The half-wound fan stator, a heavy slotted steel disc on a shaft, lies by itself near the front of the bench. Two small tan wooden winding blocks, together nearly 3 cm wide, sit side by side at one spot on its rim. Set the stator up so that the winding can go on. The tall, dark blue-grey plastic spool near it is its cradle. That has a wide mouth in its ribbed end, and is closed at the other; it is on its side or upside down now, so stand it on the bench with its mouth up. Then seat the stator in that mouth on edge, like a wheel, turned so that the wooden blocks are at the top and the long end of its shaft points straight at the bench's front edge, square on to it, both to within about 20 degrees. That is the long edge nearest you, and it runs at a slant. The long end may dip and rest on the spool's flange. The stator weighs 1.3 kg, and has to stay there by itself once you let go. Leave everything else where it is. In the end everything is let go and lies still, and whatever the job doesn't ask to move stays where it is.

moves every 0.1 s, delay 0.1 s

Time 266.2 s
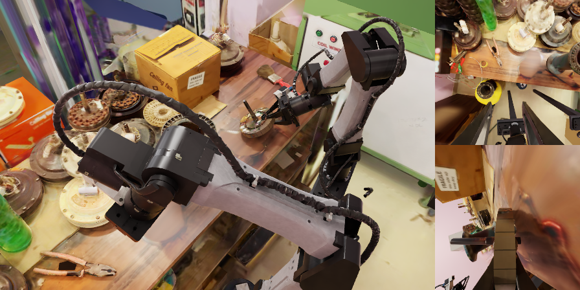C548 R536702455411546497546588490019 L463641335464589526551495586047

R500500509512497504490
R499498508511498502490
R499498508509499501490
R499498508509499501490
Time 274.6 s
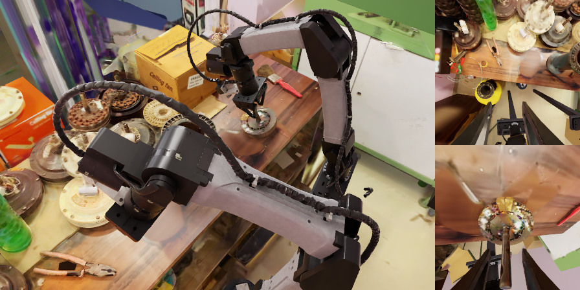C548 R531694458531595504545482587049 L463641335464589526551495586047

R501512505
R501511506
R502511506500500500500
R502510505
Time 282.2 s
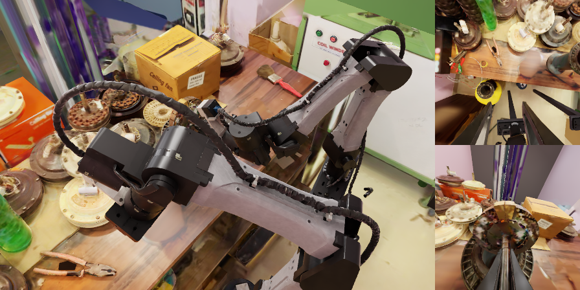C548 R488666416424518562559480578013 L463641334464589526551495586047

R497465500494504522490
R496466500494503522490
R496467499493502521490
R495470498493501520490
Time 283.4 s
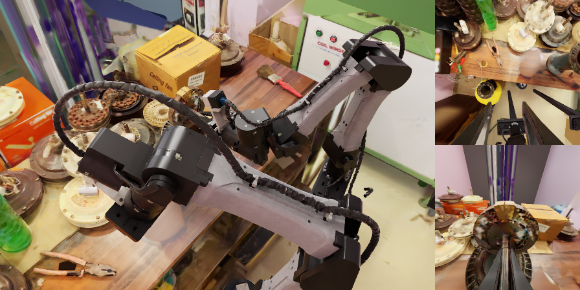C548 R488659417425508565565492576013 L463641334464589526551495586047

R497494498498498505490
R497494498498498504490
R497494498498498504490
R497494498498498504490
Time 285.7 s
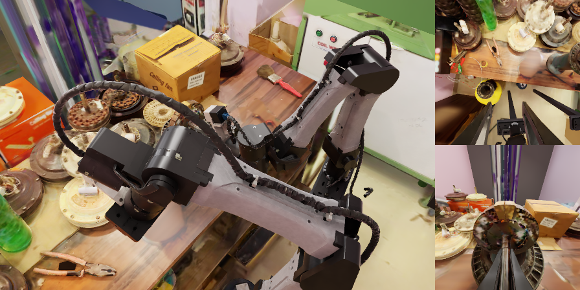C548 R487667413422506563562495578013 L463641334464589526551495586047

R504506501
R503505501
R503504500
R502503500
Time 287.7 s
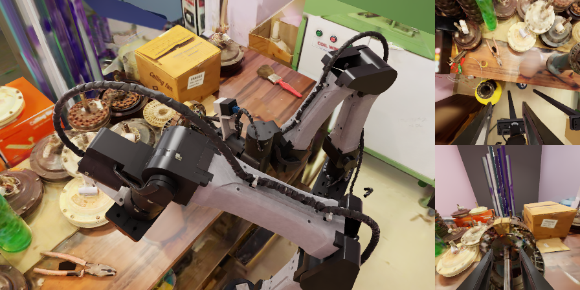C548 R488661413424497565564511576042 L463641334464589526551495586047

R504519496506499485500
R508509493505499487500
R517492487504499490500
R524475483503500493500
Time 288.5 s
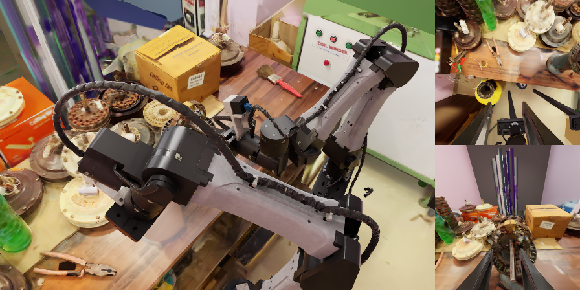C548 R496651404420502560560507580042 L463641334464589526551495586047

R507506505506505491500
R505506505505504493500
R503502504504503495500
R503501503503503496500
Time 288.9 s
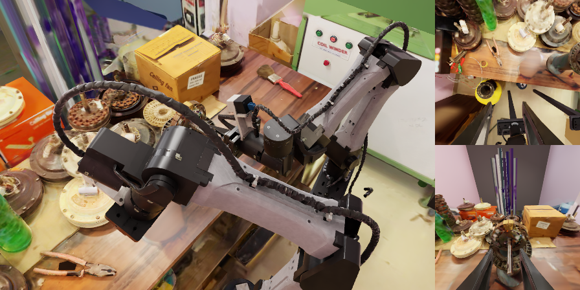C548 R498651404421503562562502579042 L463641334464589526551495586047

R502500502503502496500
R502500502502502497500
hold
hold
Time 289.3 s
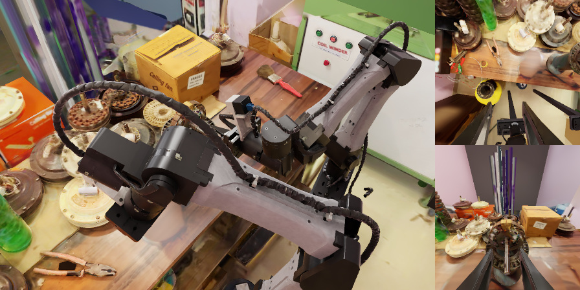C548 R498652404423504564564498577042 L463641334464589526551495586047

hold
R500498499
R500498499
R500498499
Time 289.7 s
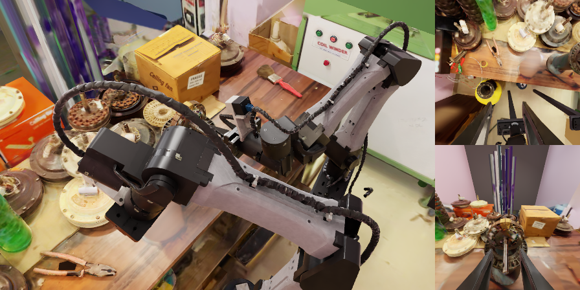C548 R498652405423505564564497577042 L463641334464589526551495586047

hold
hold
hold
hold
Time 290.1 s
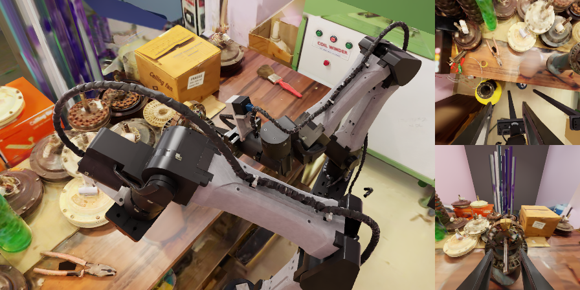C548 R498652404423505564564497577042 L463641334464589526551495586047

hold
hold
hold
hold
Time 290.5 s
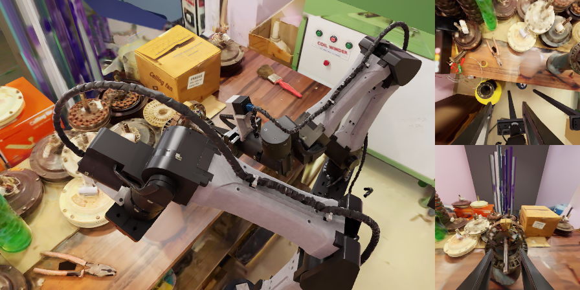C548 R498652404423505564564497577042 L463641334464589526551495586047

hold
hold
hold
hold
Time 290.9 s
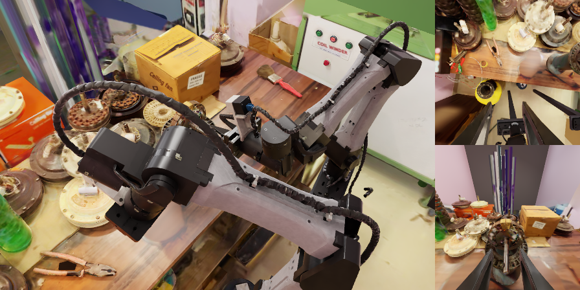C548 R498652404423504564564498577042 L463641334464589526551495586047

done
